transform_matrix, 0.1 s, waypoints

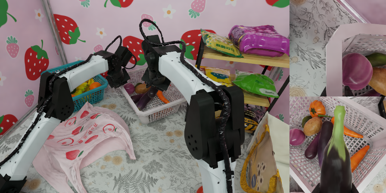R 477 -58 198, 59 9 -80, -17 -96 -23, 32. L 584 148 95, 53 14 -83, 60 -76 26, 18. Camera -106 -143 615, 75 18 -63, 23 -97 0
right matrix: 0.785 -0.175 0.595 0.477 -0.279 -0.956 0.087 -0.058 0.554 -0.234 -0.799 0.198; gripper: 0.032
left matrix: 0.597 0.600 0.533 0.584 0.637 -0.758 0.139 0.148 0.488 0.257 -0.834 0.095; gripper: 0.018

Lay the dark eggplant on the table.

right matrix: 0.798 -0.194 0.570 0.409 -0.281 -0.958 0.066 -0.081 0.533 -0.213 -0.819 0.239; gripper: 0.022
left matrix: 0.602 0.593 0.534 0.584 0.628 -0.765 0.142 0.148 0.493 0.250 -0.833 0.095; gripper: 0.012
